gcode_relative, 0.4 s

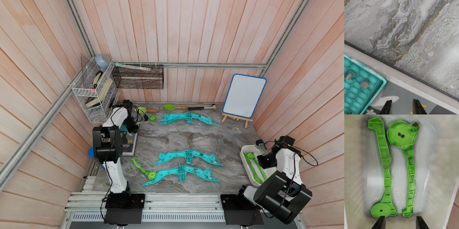R 175 -455 111, 17 -15 -97, 16 -97 18, 30. L 397 309 98, 11 -11 -99, -87 -50 -4, 22. Camera -128 67 886, 65 -1 -76, 0 -100 1

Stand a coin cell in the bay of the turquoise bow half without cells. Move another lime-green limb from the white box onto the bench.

T1 G91 G1 X2.1 Y-16.1 Z0.9 A-0.2 B-0.1 C0.2 S29.7
T2 G91 G1 X21.6 Y6.7 Z0.8 A0.1 B0.2 C-10.9 S21.4
